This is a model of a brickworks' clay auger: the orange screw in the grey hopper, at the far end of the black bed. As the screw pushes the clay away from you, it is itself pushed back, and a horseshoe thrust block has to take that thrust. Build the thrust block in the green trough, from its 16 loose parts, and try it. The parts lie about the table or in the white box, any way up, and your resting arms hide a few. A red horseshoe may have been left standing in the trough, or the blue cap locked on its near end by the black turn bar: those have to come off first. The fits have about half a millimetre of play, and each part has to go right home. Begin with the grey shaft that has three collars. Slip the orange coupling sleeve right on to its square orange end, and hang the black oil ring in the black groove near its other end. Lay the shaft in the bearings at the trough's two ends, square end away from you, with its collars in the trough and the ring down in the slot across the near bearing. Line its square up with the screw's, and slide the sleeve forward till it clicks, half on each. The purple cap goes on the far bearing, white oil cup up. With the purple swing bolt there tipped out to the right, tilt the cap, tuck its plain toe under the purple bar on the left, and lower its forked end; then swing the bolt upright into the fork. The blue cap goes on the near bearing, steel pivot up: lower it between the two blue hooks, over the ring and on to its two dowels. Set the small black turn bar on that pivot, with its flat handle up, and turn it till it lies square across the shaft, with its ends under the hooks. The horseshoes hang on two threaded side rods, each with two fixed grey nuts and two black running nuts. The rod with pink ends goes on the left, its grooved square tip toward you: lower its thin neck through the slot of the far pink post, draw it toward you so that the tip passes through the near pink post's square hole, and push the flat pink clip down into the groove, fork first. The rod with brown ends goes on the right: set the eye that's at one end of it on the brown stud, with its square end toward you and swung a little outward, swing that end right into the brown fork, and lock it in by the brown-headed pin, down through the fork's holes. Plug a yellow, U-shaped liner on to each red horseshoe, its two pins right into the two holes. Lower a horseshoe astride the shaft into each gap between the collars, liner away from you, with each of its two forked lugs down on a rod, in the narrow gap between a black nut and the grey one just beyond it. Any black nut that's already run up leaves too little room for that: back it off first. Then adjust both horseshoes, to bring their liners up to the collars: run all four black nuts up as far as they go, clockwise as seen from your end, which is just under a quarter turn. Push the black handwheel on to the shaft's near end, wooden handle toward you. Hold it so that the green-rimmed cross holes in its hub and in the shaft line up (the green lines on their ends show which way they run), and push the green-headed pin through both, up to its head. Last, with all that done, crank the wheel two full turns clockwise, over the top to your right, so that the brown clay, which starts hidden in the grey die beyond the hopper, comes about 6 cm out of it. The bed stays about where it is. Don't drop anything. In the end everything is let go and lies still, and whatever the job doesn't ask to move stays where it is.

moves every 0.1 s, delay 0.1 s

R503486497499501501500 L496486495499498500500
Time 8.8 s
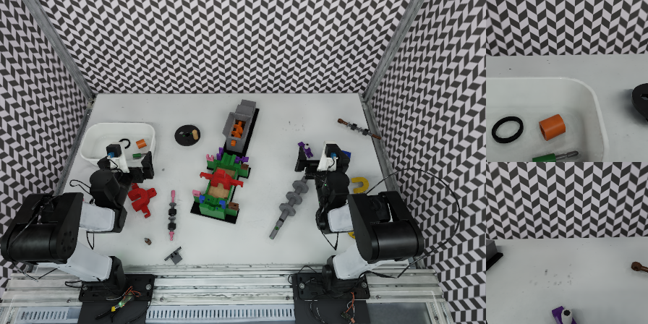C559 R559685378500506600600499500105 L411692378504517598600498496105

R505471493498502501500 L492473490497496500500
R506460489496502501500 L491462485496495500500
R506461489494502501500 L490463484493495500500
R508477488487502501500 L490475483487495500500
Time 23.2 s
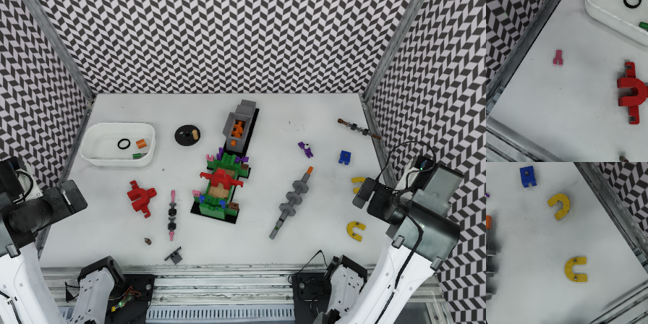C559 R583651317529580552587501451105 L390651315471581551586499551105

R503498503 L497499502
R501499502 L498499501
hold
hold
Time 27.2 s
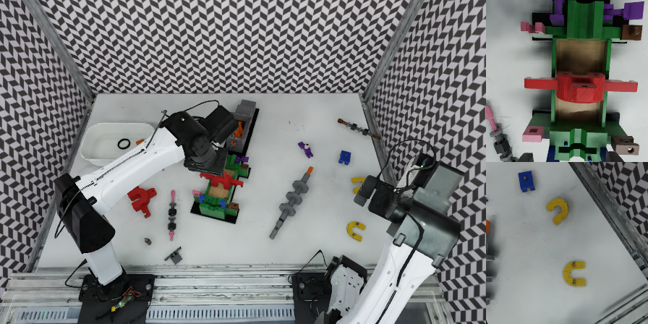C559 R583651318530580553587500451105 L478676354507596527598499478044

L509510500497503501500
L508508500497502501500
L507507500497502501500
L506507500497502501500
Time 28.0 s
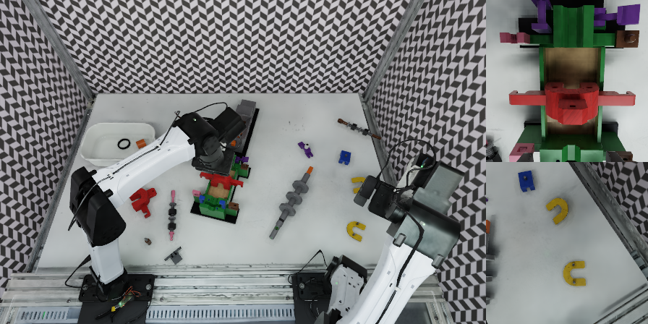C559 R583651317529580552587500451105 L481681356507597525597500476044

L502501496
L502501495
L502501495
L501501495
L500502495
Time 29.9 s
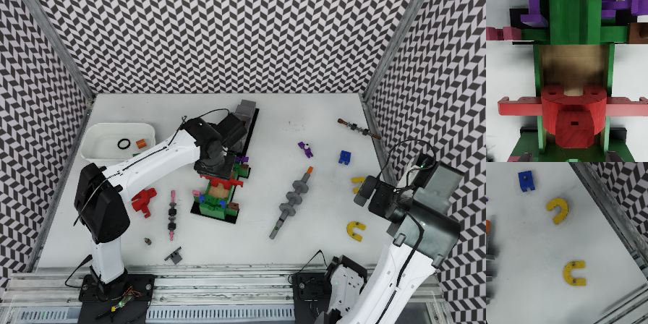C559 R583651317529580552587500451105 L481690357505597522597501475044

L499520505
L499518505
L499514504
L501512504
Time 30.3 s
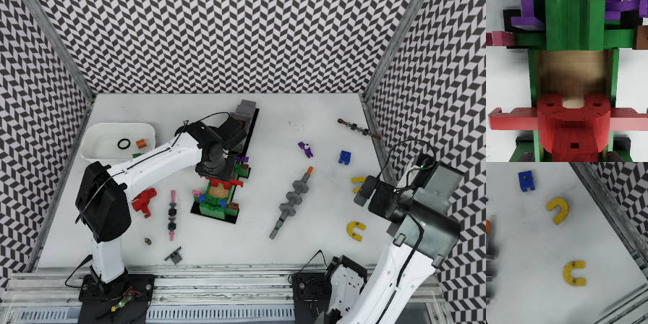C559 R583651317529580552587500451105 L481693358505597522597501475044

L503512503501500499500
L504513503
L503512501
L501509501
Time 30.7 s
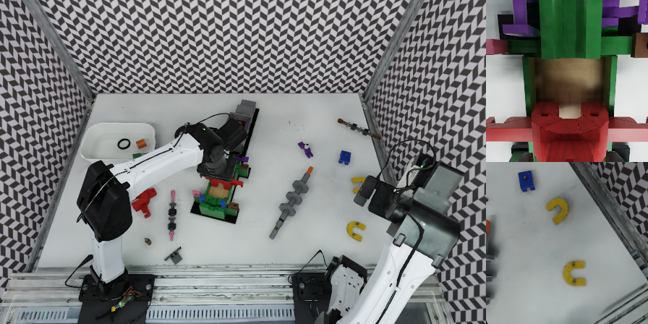C559 R583651317529580552587500451105 L482695359506597523597500475044

L499507500
L498507500
L498507500
L498507499
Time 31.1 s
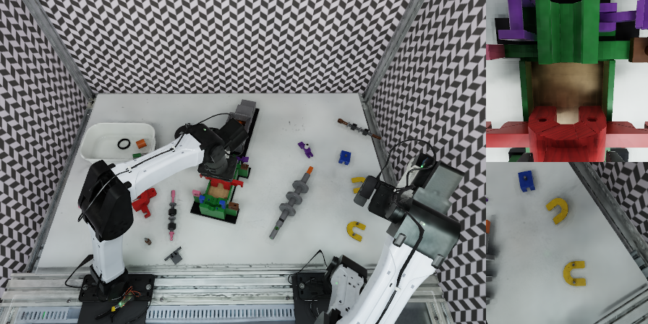C559 R583651317529580552587500451105 L482696359506597523597500475044

L498505499
L499503500
hold
hold
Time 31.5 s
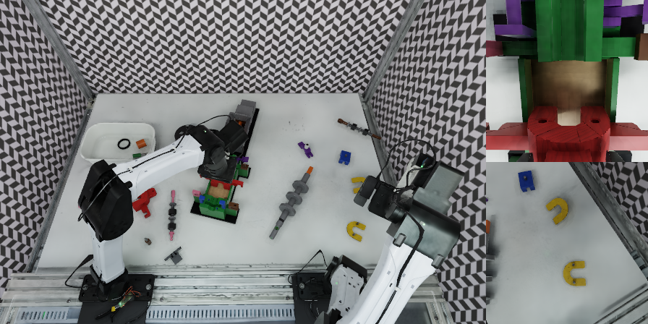C559 R583651317529580552587500451105 L482697359506597523597500475044

hold
hold
L499501499500500500460
L499501500500500500460
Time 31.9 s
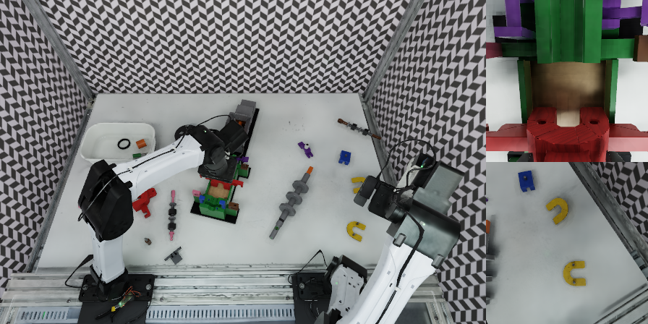C559 R583651317529580552587500451105 L482696359505597523597501475025

L500501499500500500475
L500502499499500500475
L500502499499500500475
L500502499
L501502498
L501502499
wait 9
L500497499
L500493499
L499489499
L500487499
L500483499
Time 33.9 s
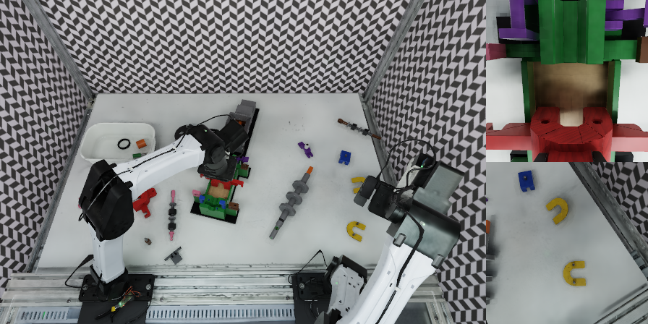C559 R583651317529580552587500451105 L482696359505597523597501475026

L500479499
L499476501
L500474503503500498490
L501473504503500498490
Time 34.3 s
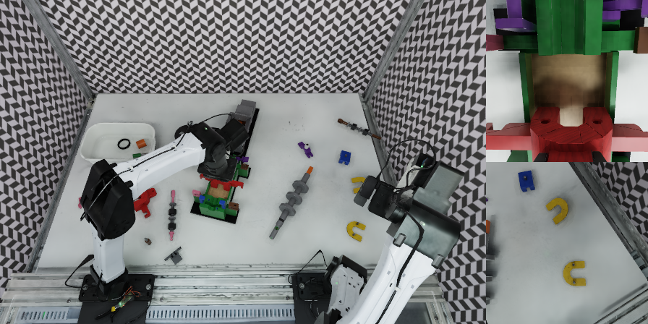C559 R583651317529580552587500451105 L482694357504598519597501475026

L501476504504500498490
L501479504504500498490
L500482504504500498490
L501482505504499498490
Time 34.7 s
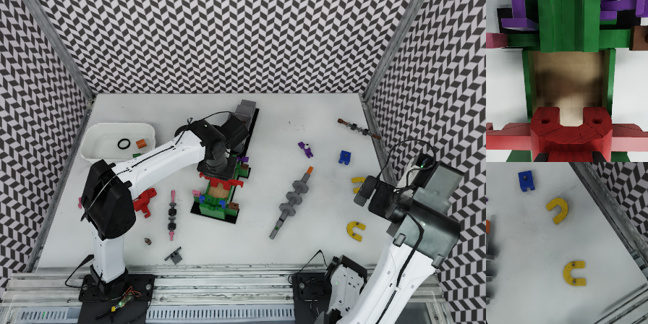C559 R583651317529580552587500451105 L482693357504598519597501475026

L501482505505500497490
L502482505505500497490
L501484505504500498490
L500485504504500498490
L500487504504500498490
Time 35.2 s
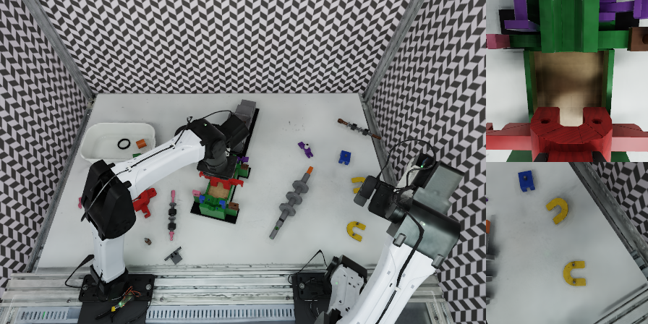C559 R583651317529580552587500451105 L482691358505598520597500475026

L499491502503500499490
L499493501
L499495501
L499497501
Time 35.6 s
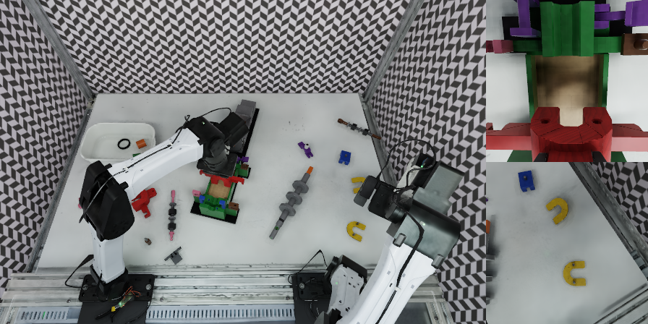C559 R583651317529580552587500451105 L482689358506597522597500475026

hold
hold
hold
hold
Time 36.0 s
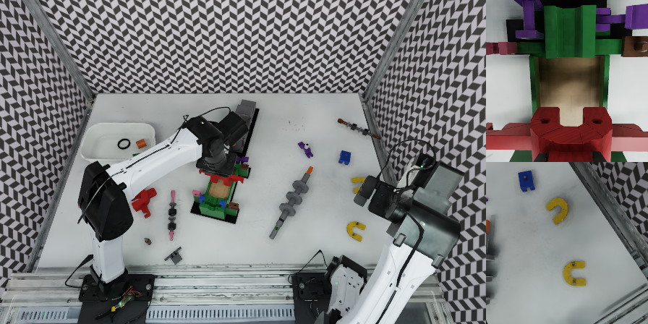C559 R583651317529580552587500451105 L482689359506597523597500474026

hold
L487494504500504500490
L475487507501508499490
L464480509501511499490
L469484507500510499490
L472491508499514500490
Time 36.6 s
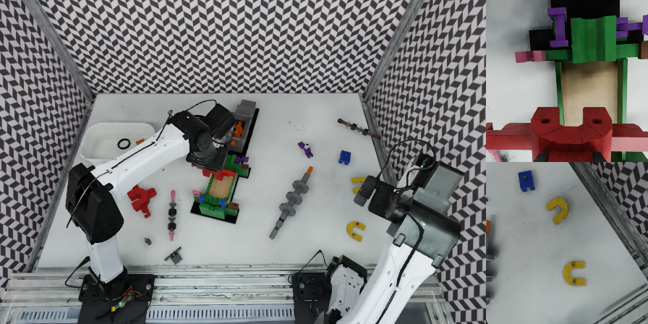C559 R583651317529580552587500451105 L473681363508596527595500470026

L471500508498518501490
L469504509498520501490
L465507511499520500490
L466508513500521499490
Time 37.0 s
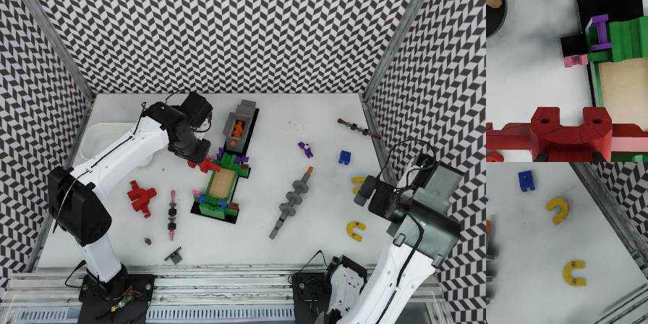C559 R583651317529580552587500451105 L461680368510596526590503457026

L470511512500522499490
L475521512499521498490
L480530511499520498490
L482535510498519498490
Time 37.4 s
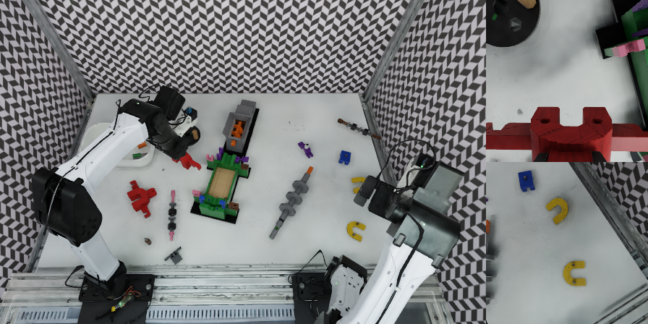C559 R583651317529580552587500451105 L447686372512596524581504442026

L492526507499515497490
L498527507499512496490
L502532505498510496490
L502536503496508497490
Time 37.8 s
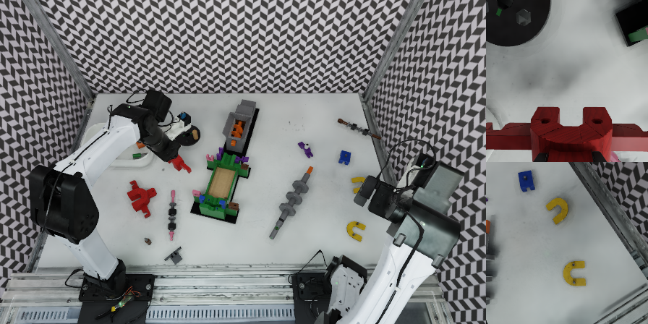C559 R583651317529580552587500451105 L443691374514596524576505435026

L501536503496506497490
L501533503496504497490
L503531501495503497490
L505528500495503497490
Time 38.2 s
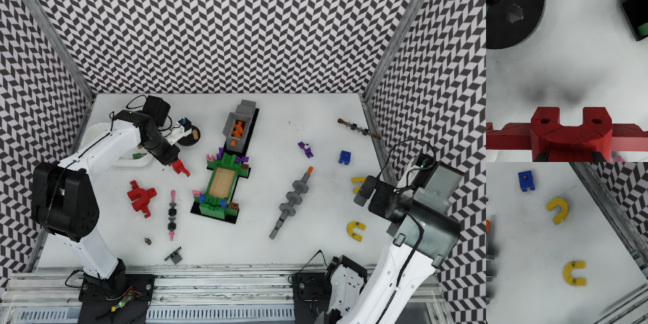C559 R583651317529580552587500451105 L442697375515596524573506432026

L506527499495502497490
L506527497495502496490
L506527496495501496490
L506526496495501497490
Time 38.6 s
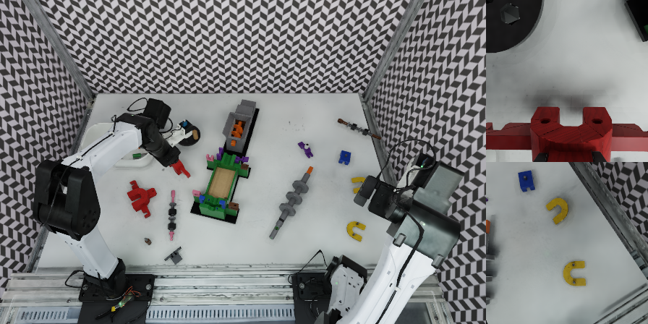C559 R583651317529580552587500451105 L442700376515596524572506431026

L507524497494501497490
L507522497494501497490
L507520496494501497490
L506518496494501497490
